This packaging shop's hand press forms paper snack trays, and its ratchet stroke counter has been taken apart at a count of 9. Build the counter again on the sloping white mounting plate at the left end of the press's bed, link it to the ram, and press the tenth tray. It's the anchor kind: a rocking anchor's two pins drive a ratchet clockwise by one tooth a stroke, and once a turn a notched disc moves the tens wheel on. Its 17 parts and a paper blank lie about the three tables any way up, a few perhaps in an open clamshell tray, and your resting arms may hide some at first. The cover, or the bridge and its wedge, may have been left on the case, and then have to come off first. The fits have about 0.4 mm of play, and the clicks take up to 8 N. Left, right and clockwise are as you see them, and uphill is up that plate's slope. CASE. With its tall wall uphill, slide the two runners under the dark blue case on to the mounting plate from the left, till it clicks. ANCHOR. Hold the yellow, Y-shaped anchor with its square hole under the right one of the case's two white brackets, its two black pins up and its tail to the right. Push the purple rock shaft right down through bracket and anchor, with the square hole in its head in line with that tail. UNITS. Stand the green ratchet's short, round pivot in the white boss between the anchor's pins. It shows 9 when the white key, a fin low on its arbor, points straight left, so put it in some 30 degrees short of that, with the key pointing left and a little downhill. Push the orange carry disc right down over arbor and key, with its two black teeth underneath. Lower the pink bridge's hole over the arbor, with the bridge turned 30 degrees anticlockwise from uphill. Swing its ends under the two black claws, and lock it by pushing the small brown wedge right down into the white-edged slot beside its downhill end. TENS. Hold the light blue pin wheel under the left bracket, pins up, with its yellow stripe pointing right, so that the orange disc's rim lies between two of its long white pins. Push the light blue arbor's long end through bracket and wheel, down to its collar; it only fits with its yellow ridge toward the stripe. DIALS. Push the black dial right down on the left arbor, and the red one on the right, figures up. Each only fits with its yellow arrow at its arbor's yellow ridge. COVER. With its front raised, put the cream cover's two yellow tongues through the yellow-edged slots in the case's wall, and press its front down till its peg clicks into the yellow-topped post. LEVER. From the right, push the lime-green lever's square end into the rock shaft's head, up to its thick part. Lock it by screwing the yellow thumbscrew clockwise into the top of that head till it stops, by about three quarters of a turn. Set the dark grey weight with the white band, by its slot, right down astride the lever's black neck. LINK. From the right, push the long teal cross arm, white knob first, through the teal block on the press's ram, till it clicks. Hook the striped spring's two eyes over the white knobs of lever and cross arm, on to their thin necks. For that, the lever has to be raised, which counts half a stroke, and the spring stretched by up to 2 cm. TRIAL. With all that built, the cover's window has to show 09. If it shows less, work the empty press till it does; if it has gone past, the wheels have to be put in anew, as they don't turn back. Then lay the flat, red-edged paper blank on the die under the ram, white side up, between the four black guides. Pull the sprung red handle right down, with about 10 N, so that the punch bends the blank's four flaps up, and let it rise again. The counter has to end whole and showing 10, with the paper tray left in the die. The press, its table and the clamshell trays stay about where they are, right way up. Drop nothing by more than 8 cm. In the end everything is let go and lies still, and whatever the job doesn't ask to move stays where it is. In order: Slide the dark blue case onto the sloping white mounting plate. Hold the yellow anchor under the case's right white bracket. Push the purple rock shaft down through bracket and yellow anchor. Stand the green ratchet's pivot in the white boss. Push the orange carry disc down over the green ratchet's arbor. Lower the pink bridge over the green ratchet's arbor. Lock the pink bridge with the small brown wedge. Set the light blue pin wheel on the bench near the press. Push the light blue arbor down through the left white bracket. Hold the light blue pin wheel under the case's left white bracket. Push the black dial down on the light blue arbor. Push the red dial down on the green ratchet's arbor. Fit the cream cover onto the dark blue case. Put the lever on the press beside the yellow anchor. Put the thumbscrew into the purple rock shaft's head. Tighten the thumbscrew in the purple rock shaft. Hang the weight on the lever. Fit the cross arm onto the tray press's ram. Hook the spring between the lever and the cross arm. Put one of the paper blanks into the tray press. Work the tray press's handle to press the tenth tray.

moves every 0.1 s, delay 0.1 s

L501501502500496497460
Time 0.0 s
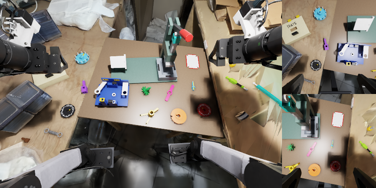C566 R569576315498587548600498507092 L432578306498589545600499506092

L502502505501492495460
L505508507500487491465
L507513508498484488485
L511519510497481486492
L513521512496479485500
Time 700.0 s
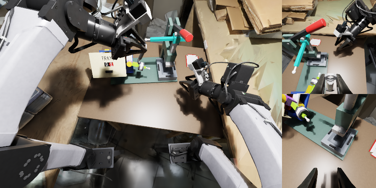C566 R549616318450558564579499562035 L507569319585550515511510401020

L527502523516510491490
L525513529513506493490
L523525530509504494490
L522533529507503495490
L521534527506503496490
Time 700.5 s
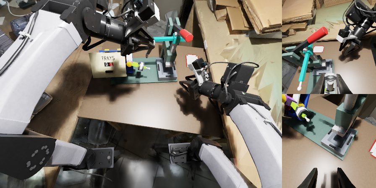C566 R549616318450558564579499562035 L513573324588545514505520402020

L520532525506503496490
L519531524506502496490
L517532522505502496490
L516532520505501496490
L516532518505501496490
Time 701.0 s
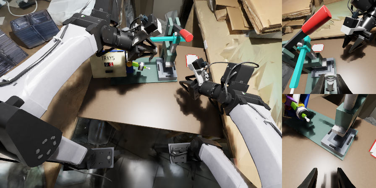C566 R549616318450558564579499562035 L517585329589545512503520402020

L516531516505501496490
L515529516505501496490
L514528515505501497490
L513528513505501497490
L513527511504501497490
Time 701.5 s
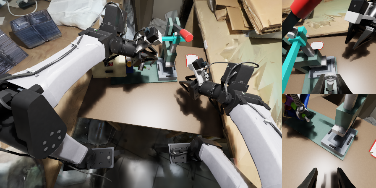C566 R549616318450558564579499562036 L519595331589544512503520402020

L512527510504501497490
L512524508504502497490
L511523506504503497490
L508521503502503497490
L506520502501503498490
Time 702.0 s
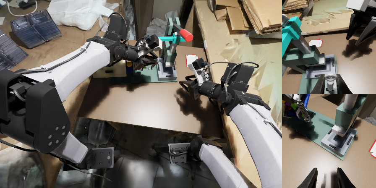C566 R549616318450558564579499562036 L521602332589545511503519402020

L505517501501503498490
L503513502502503498490
L500513502502503498490
L498512503502503497490
L498511503501503497490
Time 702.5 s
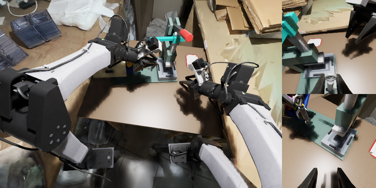C566 R549616318450558564579499562036 L520604332588545511502519402020

L499511503501502497490
L499510504501502497490
L500510503501502497490
L500510503501502497490
L501510503501502497490
L500510503501502497490
L500510504501502497490
